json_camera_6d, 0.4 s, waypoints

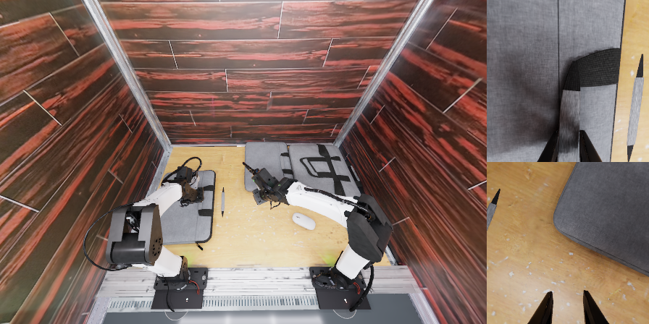R 79 157 774, -21 24 95, 91 -32 28, 32. L -220 184 819, 18 37 91, 98 -17 -13, 18. Camera 801, -1 -63 -78
{"right": {"position": [0.079, 0.157, 0.774], "rotation": [-0.366, -0.919, 0.148, 0.907, -0.317, 0.275], "gripper": 0.032}, "left": {"position": [-0.220, 0.184, 0.819], "rotation": [-0.104, -0.913, 0.394, 0.978, -0.167, -0.129], "gripper": 0.018}}

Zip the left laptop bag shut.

{"right": {"position": [0.129, 0.110, 0.812], "rotation": [-0.258, -0.946, 0.193, 0.956, -0.222, 0.190], "gripper": 0.033}, "left": {"position": [-0.250, 0.178, 0.812], "rotation": [-0.094, -0.912, 0.399, 0.976, -0.163, -0.143], "gripper": 0.000}}
